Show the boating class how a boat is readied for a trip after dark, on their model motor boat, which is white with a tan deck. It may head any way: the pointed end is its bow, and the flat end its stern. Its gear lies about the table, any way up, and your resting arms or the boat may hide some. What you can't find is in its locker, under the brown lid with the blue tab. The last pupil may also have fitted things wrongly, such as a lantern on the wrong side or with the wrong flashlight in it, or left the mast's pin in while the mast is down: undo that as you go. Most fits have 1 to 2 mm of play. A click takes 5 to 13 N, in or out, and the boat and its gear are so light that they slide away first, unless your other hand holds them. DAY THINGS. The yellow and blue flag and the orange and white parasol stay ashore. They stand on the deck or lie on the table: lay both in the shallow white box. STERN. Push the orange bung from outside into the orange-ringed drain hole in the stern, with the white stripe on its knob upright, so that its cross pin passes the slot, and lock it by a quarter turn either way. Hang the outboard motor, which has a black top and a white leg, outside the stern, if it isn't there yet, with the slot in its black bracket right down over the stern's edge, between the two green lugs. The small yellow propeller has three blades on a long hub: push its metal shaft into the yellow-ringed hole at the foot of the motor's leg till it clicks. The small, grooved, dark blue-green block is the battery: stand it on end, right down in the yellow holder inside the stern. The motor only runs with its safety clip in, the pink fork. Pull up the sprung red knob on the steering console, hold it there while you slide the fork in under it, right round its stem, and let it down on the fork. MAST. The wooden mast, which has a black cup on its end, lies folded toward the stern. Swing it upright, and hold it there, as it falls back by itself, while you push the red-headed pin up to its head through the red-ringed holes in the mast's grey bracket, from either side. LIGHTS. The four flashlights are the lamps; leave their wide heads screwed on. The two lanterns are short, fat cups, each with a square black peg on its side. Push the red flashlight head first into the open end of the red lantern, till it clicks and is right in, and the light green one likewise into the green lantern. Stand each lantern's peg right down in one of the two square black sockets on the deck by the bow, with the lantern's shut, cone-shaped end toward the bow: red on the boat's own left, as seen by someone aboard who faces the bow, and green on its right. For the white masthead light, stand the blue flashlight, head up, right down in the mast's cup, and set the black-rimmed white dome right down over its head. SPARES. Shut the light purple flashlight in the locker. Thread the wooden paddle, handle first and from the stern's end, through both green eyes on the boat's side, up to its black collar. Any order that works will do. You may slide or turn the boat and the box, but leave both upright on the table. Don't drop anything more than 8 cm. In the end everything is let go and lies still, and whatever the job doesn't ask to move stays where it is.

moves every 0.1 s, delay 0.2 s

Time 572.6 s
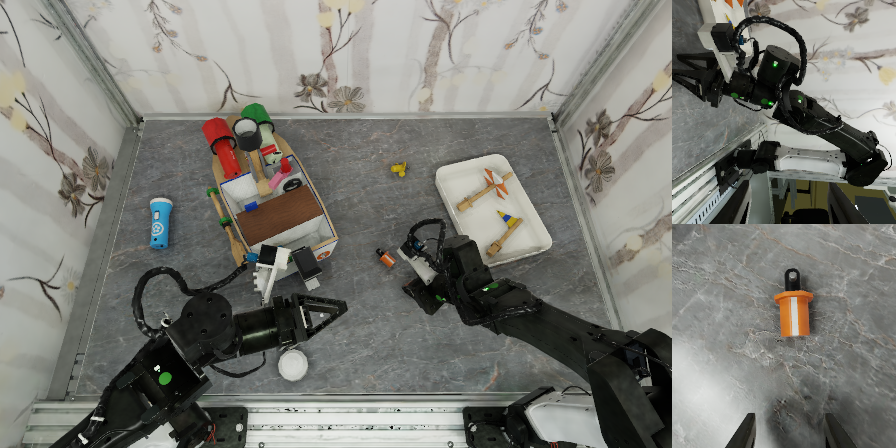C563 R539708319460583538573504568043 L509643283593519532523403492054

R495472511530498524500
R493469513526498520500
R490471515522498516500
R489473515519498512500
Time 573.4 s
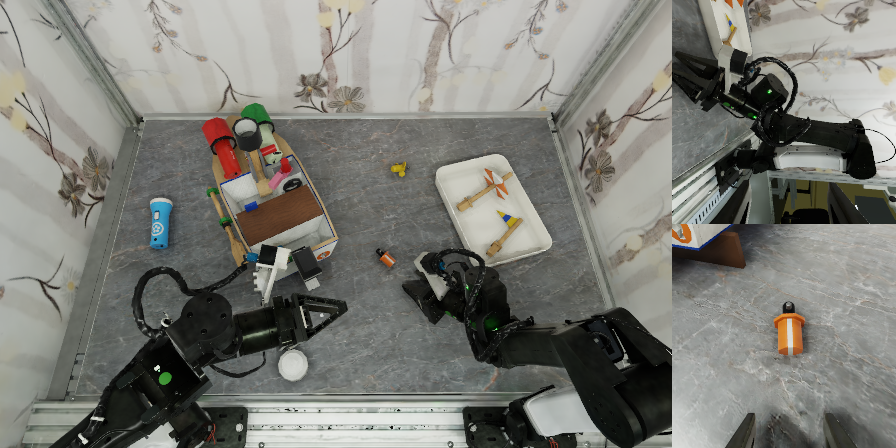C563 R538707321441557558572503569043 L509643283593519532523403492054

R496479504511499506500
R497481502509499505500
R497485500507499504500
R498487499506499503500
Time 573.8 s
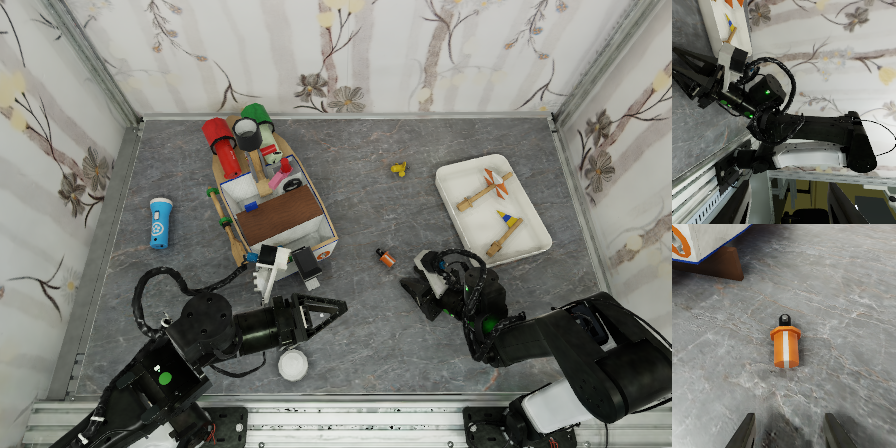C563 R538706323440552561572503569043 L509643283593519532523403492054

R498488500505499503500
R498489502505499503500
R498490502504499502500
R499493502503500501500
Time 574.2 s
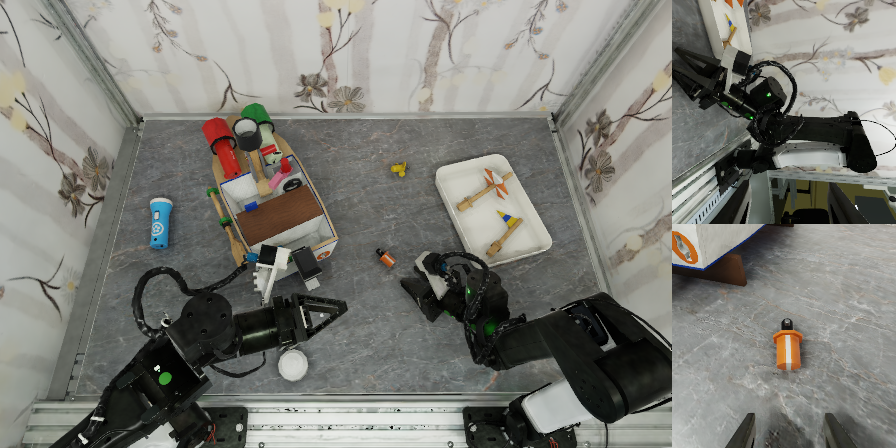C563 R537704322438549562571502570043 L509643283593519532523403492054

R500497501
hold
hold
hold
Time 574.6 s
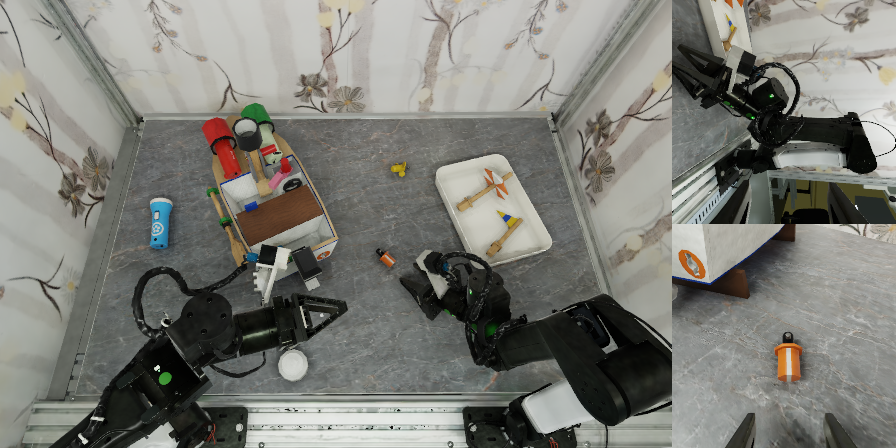C563 R537702323437546563571501570043 L509643283593519532523403492054

hold
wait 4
R494506507
R488509513499500498500
R484511517
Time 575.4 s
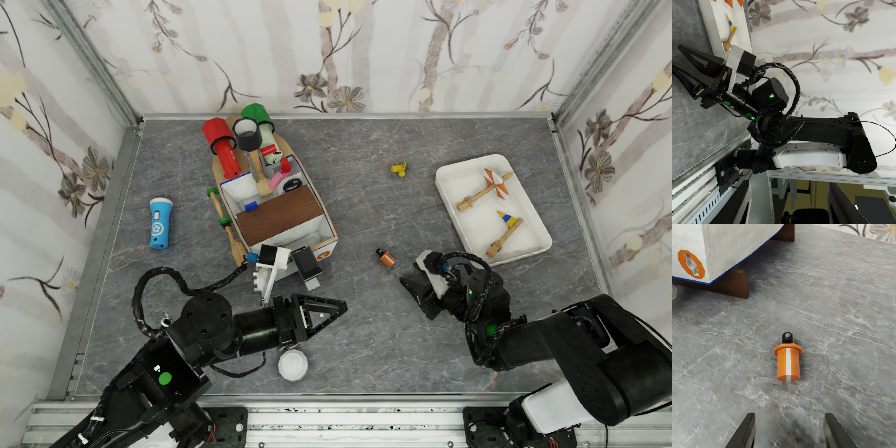C563 R537702323438546563571501570043 L509643283593519532523403492054

R485506520
R491504515
R492503513
R492502512
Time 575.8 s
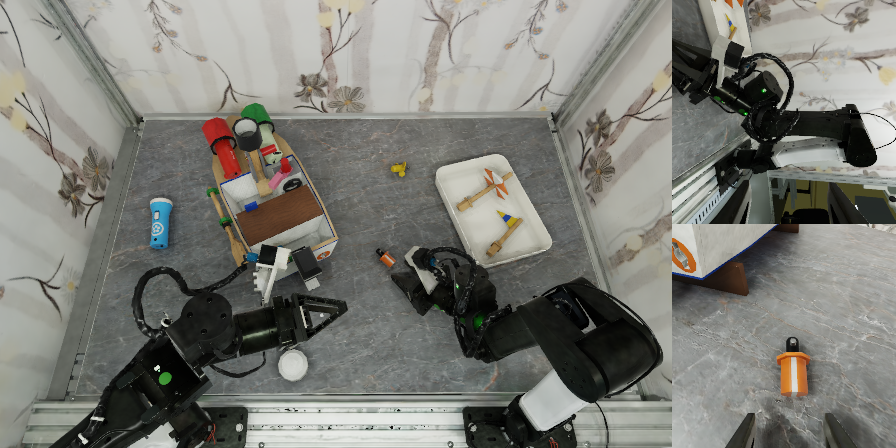C563 R533706326438549561571501571043 L509643283593519532523403492054

R491502513
R492502512
R492502512
R492503511
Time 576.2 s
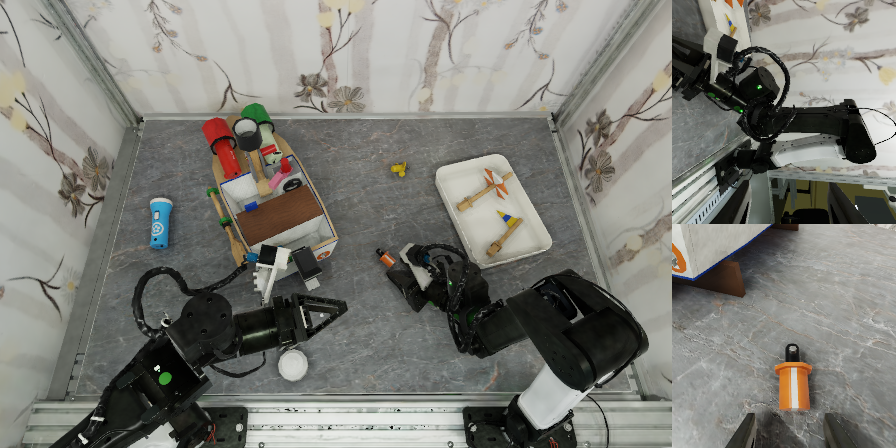C563 R530707328438549562571500571043 L509643283593519532523403492054

R492502511
R495501509
R497500507
R498500506
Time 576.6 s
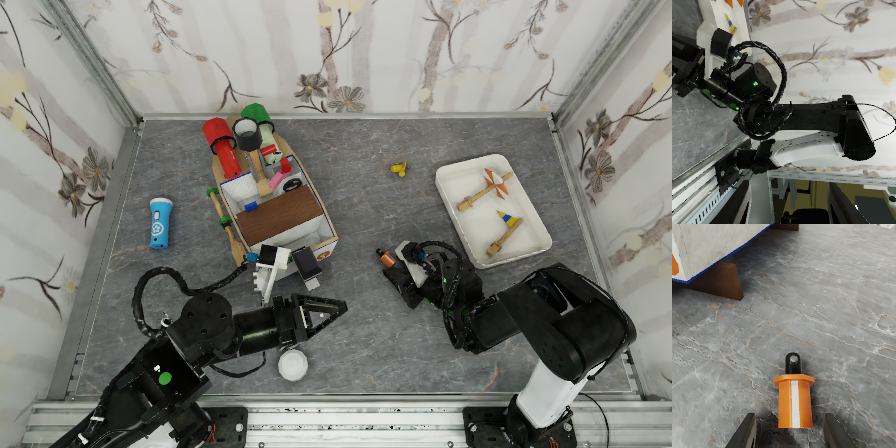C563 R529708330438549562571500571043 L509643283593519532523403492054

R498500506
R498501506
R498501505
R498500504
R500500502
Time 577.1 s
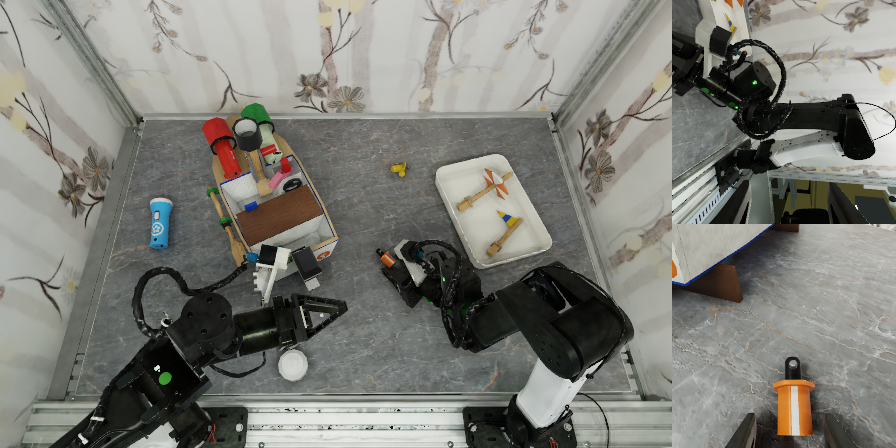C563 R528708331438548562571500571043 L509643283593519532523403492054

hold
hold
hold
R500500501500500500460
R500500500500500500460
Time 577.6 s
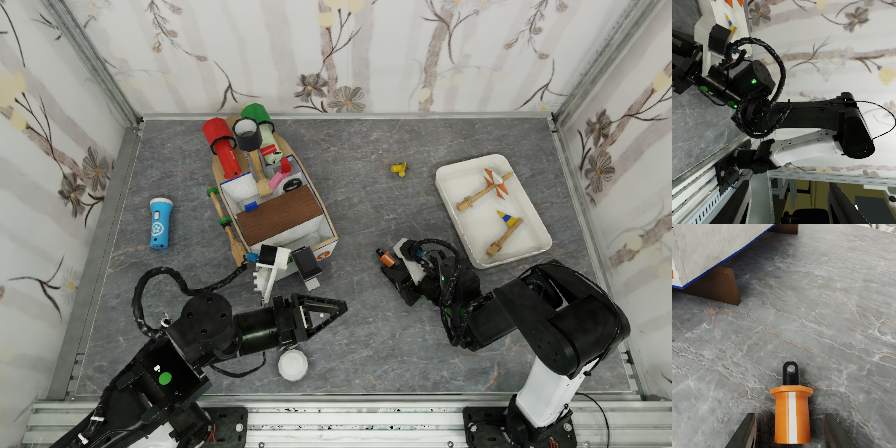C563 R528708331438548562571500571043 L509643283593519532523403492054

R500501500500500499478
R500501500500500499480
R501501500500500499480
R500501500500500500480
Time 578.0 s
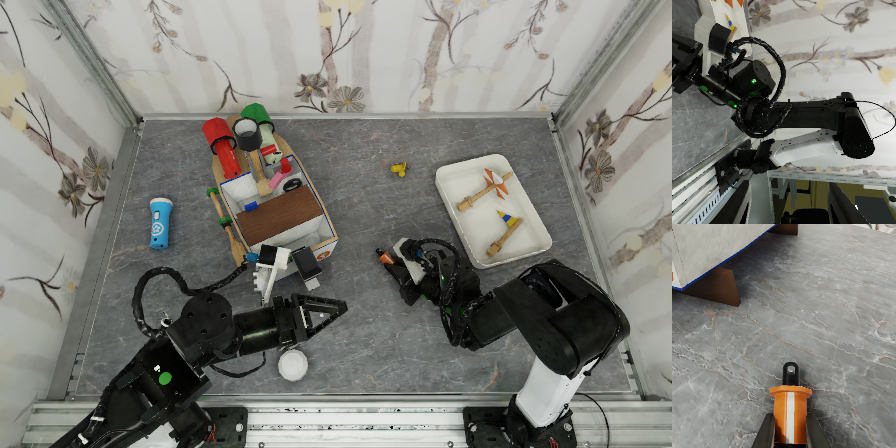C563 R528708331438547562571500571020 L509643283593519532523403492054

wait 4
R501486498 L494482499
R501472496 L487464498
R505458486500501499490 L482447495
R508452476500502499490 L480442490
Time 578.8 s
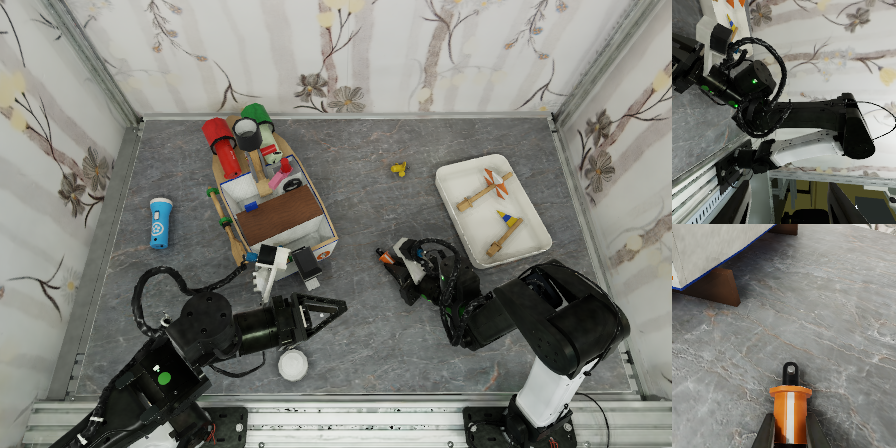C563 R528707331438548562571500570020 L508642284592520532524403492054

R511459459496503498490 L481451487498503502500
R514471448491505496490 L481459486496503504500
R512483448489507495490 L489481489495503505500
R511492453487509494490 L496500492494504505500
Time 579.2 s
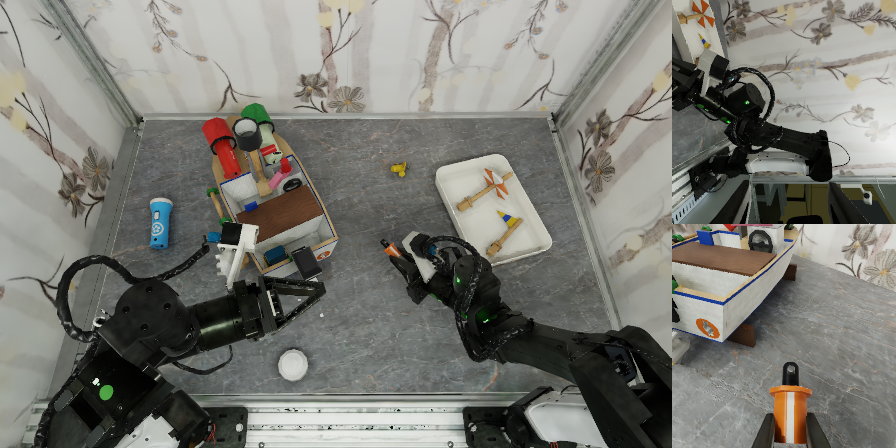C563 R528685326437540567572497570020 L501618283592513536518403487054

R512503459486510493490 L501515495494504505500
R505508464486513493490 L501514497495503504500
R495501468489516494490 L501509498497503503500
R494498479492515496490 L501507498498502502500
